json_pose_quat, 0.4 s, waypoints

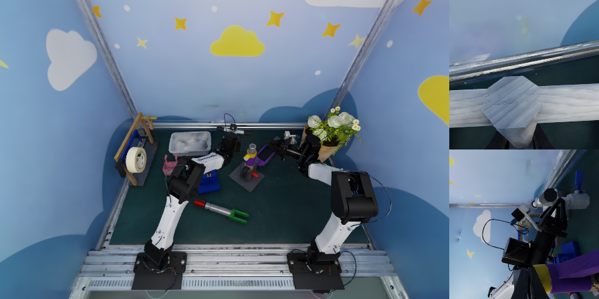R 451 -158 227, 52 85 -6, -3 -5 -100, 0. L 582 3 118, 91 -19 -36, -21 -98 -1, 24. Camera -142 54 870, 65 0 -76, 0 -100 0
{"right": {"position": [0.451, -0.158, 0.227], "rotation": [0.658, -0.702, 0.199, -0.186], "gripper": 0.000}, "left": {"position": [0.582, 0.003, 0.118], "rotation": [0.056, 0.820, -0.091, 0.562], "gripper": 0.024}}

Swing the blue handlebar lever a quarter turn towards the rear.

{"right": {"position": [0.451, -0.158, 0.226], "rotation": [0.658, -0.702, 0.199, -0.185]}, "left": {"position": [0.590, 0.008, 0.087], "rotation": [0.048, 0.819, -0.074, 0.567], "gripper": 0.000}}
